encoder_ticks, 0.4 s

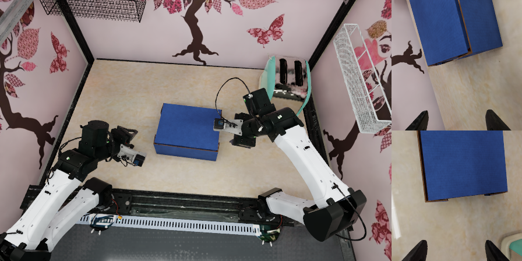R joints 27 66 68 -65 -11 -59, 216 -158 212, 30 37 -88, 95 -7 30, 60. L joints -19 31 32 -41 10 98, 197 204 164, 65 -42 -63, -53 34 -78, 60. Camera -184 -35 915, 50 1 -87, 6 -100 2
2354,2794,2817,1304,1922,1372,60,1830,2396,2412,1577,2157,3160,60

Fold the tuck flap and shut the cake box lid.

done
